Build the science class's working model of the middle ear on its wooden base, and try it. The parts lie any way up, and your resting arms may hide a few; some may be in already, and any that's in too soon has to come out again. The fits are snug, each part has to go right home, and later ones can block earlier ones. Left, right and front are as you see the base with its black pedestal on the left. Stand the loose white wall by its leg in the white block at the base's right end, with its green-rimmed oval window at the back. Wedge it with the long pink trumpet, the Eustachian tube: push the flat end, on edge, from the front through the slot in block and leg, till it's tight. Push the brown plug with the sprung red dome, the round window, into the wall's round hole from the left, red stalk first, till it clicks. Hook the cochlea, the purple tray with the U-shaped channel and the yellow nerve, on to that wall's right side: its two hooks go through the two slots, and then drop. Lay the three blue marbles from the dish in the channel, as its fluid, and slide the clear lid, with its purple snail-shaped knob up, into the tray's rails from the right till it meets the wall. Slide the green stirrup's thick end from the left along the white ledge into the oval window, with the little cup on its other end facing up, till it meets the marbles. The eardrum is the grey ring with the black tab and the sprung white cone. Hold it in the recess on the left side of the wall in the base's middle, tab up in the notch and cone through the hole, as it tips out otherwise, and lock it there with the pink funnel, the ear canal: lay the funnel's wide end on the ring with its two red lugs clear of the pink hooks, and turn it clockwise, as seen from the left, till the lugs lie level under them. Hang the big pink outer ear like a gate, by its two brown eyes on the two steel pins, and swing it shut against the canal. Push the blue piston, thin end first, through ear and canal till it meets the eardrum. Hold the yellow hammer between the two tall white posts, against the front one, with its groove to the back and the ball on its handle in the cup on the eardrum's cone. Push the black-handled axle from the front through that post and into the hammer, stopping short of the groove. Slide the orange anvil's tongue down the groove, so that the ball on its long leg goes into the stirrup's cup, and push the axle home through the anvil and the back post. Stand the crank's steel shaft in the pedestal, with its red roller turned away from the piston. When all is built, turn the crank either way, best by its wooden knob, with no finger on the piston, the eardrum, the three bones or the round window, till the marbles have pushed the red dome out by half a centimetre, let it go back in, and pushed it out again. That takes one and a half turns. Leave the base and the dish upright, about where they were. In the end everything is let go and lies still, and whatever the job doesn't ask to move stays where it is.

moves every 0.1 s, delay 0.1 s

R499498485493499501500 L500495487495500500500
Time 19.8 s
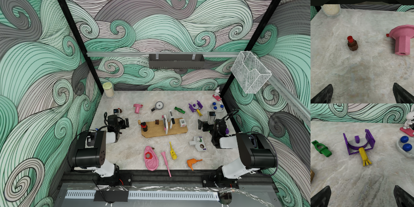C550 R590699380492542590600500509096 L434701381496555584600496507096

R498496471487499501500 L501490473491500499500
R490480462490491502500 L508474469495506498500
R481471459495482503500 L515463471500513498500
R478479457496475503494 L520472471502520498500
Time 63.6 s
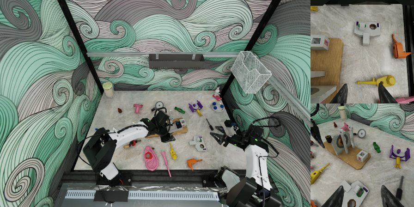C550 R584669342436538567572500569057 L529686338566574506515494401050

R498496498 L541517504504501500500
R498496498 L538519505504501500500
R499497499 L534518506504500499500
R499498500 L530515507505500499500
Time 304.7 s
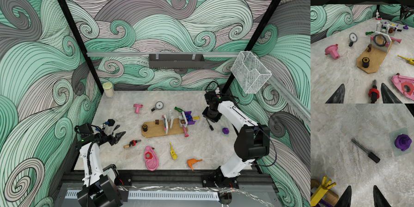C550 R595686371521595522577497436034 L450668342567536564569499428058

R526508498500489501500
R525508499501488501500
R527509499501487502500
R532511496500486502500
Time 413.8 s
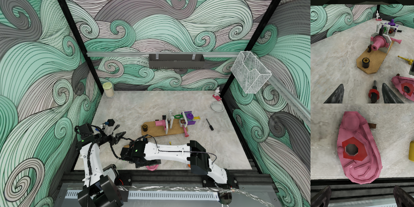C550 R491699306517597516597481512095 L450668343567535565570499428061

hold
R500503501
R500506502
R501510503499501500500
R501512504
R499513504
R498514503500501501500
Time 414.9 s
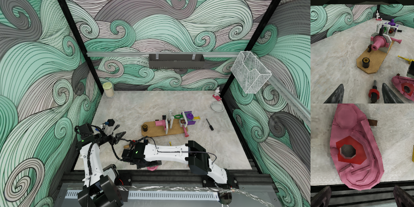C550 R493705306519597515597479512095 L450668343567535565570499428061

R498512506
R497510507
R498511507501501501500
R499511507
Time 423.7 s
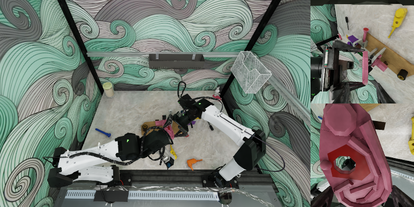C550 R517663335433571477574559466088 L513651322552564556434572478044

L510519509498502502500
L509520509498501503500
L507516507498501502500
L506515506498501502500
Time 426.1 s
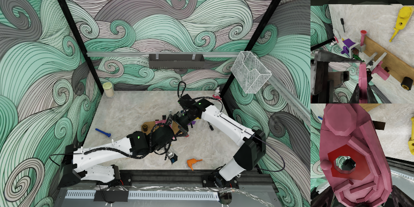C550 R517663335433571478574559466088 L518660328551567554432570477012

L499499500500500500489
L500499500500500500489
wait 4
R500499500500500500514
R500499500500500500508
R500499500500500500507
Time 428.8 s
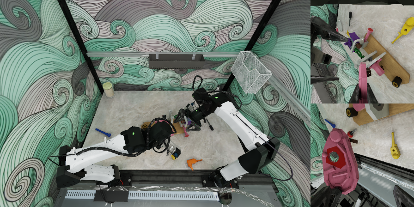C550 R535653338435576492576564487094 L515648328549567555451574453012

R531502505530492496500 L486502517486476496490
R531503506530492496500 L486503517487476495490
R531502507531492495500 L487503517487476495490
R530501506531492495500 L487503517487476494490
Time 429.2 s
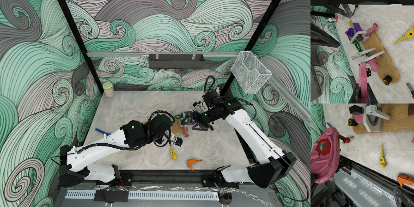C550 R544653339437577508577563509094 L512645333543570557471571435012

R530501506532492495500 L487504518487476494490
R530501506532492494500 L487505518487476494490
R529501506532491494500 L487506518487476494490
R528499506531491494500 L488507517487476494490
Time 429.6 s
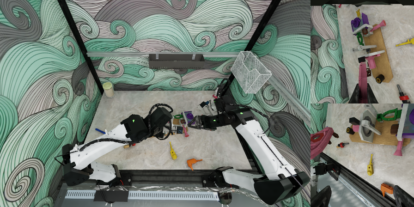C550 R554653339438574526578555530094 L510643339537572559495565424012

R527499506531490495500 L488509517487477494490
R524498504531489496500 L487510517487477494490
R521497501531487497500 L487511517487477493490
R519495500532486498500 L487511516488477493490
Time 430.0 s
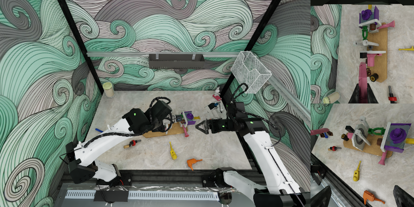C550 R563653340439568542578541547094 L507642345531574560520557420012

R517493500532486498500 L488512516488477493490
R516493501533486497500 L488512517488476493490
R516493500533486497500 L488513518488476493490
R517493500533486496500 L487514518488476493490
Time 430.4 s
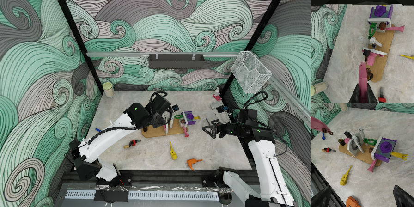C550 R572652340437556555575524561094 L505642351526576560544546423012

R517493500533486496500 L486515517488476493490
R521498500529491497500 L486516517489476492490
R527503500524496498500 L486517517489476492490
R515512508510498494500 L486519517489476492490
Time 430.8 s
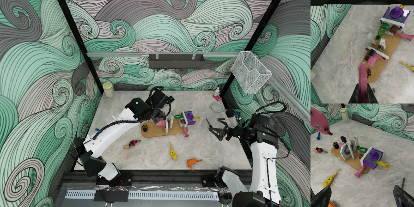C550 R582652342438542566574504567094 L502643357520578559566534433012

R499516516498499488500 L486519518489476492490
R477519518495498486500 L487520517490478493490
R474521520496502485500 L487520515491480494490
R477519520499507486500 L489519512492483496490
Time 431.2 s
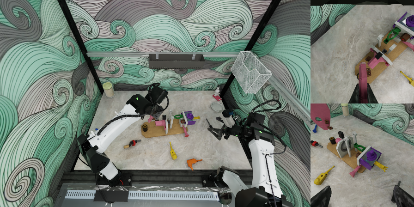C550 R577656345437549560568498573094 L499646362516580558581523446012

R476517517502509490500 L489518512492484496490
R475515514505509494500 L490519512493484496490
R472513511508509497500 L489520512493484496490
R482507511508509499500 L491518509494488498490
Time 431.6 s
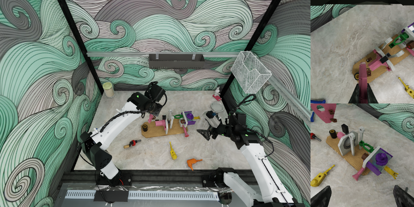C550 R564662346441556558565491575094 L496648366513581557590515458012

R481504509509509503500 L492520510494488498490
R478503507511509506500 L492522512494488497490
R469506502511507508500 L491524514494486496490
R475501503511506508500 L492523512494488498490
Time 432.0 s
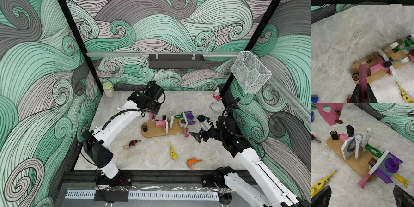C550 R552668344440552560565488575094 L494650370511582556595507471012

R477498504511507511500 L492528511494489498490
R476497501511507514500 L491533511494489499490
R472498497511506516500 L490535512494489499490
R470498494510505519500 L489539511494489500490
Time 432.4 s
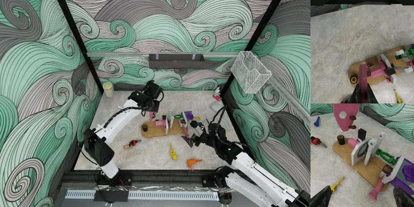C550 R543673341436546561565489576094 L493653373510582556598502480012

R470496495510505521500 L490541509494491500490
R472498496508504521500 L490541506494492501490
R474498497507504520500 L491539504494493501490
R485490503507505517500 L493529502495495501490
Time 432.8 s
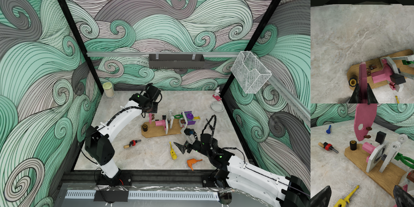C550 R532679335429536560563494578094 L491661375507584554599499489012

R490491506506506513500 L494529501495497502490
R493490509505506512500 L493530499495497502490
R496494508504505509500 L493529498495498503490
R498502506502504506500 L494527497495498503490
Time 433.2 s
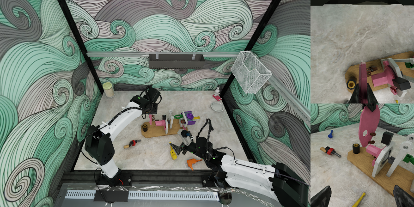C550 R527683336427532561564498577094 L491667376507584554600497492012

R499501505502504505500 L495522498496498503490
R499502505501503504500 L496521497496499503490
R500503504501503503500 L496522496495499504490
R501500504502503503500 L495521496495499504490
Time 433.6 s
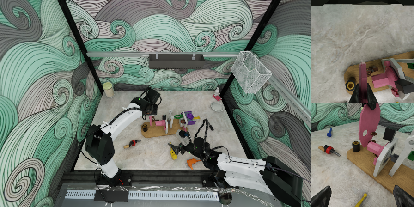C550 R526685337428533561564499577094 L491668376507584554600496493012

R502497503502503504500 L498520496495499504490
R503495502503503504500 L501521496495500505490
R504494502503503504500 L503521496495500505490
R504495502502503503500 L504521497495500505490
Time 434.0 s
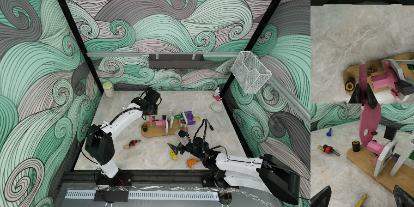C550 R525686337428532561564499577094 L491669376507584554600496493012

R504496502502503503500 L503518497495500505490
R503496501502503503500 L501516497496500504490
R502496501502502502500 L500513497496500504490
R501496501 L500511497497500503490
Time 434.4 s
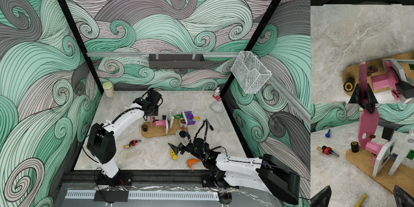C550 R526686337429531563566499575094 L492671376506585553600497494012

R501496501 L500511497496500503490
R500498500 L500511497496500503490
L500511497497500503490
L499508497497500503490
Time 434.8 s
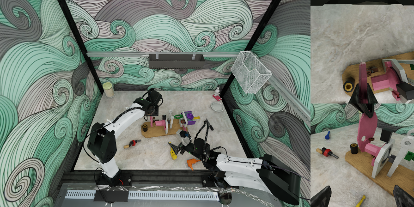C550 R526685337429529564567499575094 L492672376505585552600498494012

L499504497
L498503498
L498501499
L498500500
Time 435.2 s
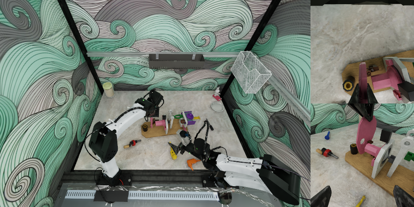C550 R526685337429529564567499575094 L493674375503586550600500494012

L498499500
L498499501
L499499501
hold
hold
